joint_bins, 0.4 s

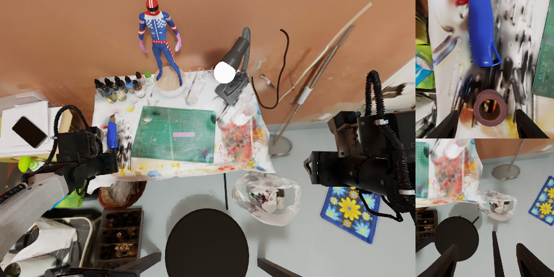R joints 12 81 85 -71 1 9, 309 -247 244, 40 7 -91, 5 -100 -5, 67. L joints 8 95 49 -18 -1 -1, 357 365 38, 44 7 -90, 16 -99 0, 65. Camera 156 14 712, 41 2 -91, 5 -100 0

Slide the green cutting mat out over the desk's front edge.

150 146 124 145 135 151 191 125 136 148 109 131 128 179
